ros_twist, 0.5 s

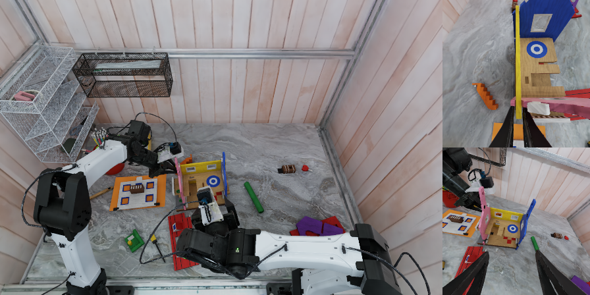R 193 -45 242, 93 10 -35, 17 -96 20, 68. L 390 104 130, 10 -68 -73, -99 -13 -1, 15. Camera -124 -62 877, 64 -1 -77, -1 -100 0

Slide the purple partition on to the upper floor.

right_twist: {linear: {x: -0.011, y: -0.048, z: -0.019}, angular: {x: -0.23, y: 0.25, z: 0.15}}
right_gripper: {position: 0.068}
left_twist: {linear: {x: -0.013, y: 0.028, z: 0.026}, angular: {x: -0.01, y: 0.04, z: -0.02}}
left_gripper: {position: 0.015}
